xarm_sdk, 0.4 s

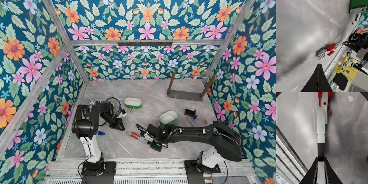R 128 -31 37, 7 19 -98, 90 -43 -2, 16. L 232 175 40, -31 -64 -70, -30 -63 72, 0. Camera -114 71 888, 63 0 -78, -2 -100 -1
right.set_servo_cartesian([128.5, -31.3, 36.6, -178.9, -11.4, 64.5])
right.set_gripper_position(141)
left.set_servo_cartesian([232.2, 175.3, 40.4, 134.2, 0.5, -25.5])
left.set_gripper_position(0)

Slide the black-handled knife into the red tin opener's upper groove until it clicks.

right.set_servo_cartesian([138.6, -19.6, 33.9, -180.1, -14.6, 64.2])
right.set_gripper_position(0)
